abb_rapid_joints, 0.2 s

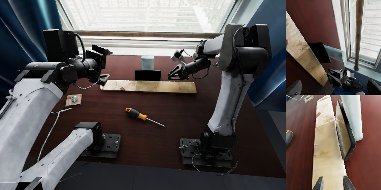R joints -2 128 84 -64 -60 -85, 360 -100 67, -11 87 -48, 92 -9 -38, 29. L joints 3 45 44 -36 20 -75, 267 183 233, 76 -31 -57, 53 -22 82, 94. Camera -86 2 568, 53 7 -84, 7 -100 -4
T_ROB_R: MoveAbsJ [-2.4,127.8,84.1,-63.8,-59.8,-84.5], vmax, fine, tool0;
T_ROB_R: g_MoveTo 29.4;
T_ROB_L: MoveAbsJ [2.6,45.2,43.6,-36.3,20.3,-75.2], vmax, fine, tool0;
T_ROB_L: g_MoveTo 93.6;

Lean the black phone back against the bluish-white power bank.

T_ROB_R: MoveAbsJ [-6.5,107.4,72.5,-62.0,-52.9,-79.5], vmax, fine, tool0;
T_ROB_R: g_MoveTo 30.0;
T_ROB_L: g_MoveTo 94.6;
